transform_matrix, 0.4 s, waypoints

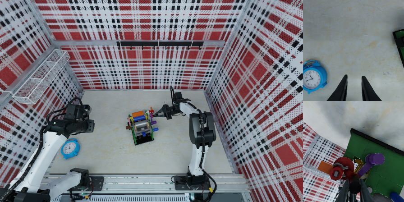R 390 -113 118, 4 85 -52, -85 -24 -46, 17. L 257 280 204, 50 -1 -86, -1 -100 1, 22. Camera -124 -71 879, 65 0 -76, 0 -100 0
right matrix: 0.518 -0.854 0.040 0.390 -0.462 -0.241 0.853 -0.113 -0.719 -0.461 -0.520 0.118; gripper: 0.017
left matrix: 0.864 -0.006 0.504 0.257 -0.003 -1.000 -0.008 0.280 0.504 0.005 -0.864 0.204; gripper: 0.022

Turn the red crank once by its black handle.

right matrix: 0.593 -0.799 0.099 0.410 -0.441 -0.219 0.870 -0.110 -0.673 -0.560 -0.483 0.159; gripper: 0.012
left matrix: 0.863 -0.008 0.505 0.257 -0.004 -1.000 -0.008 0.280 0.505 0.005 -0.863 0.203
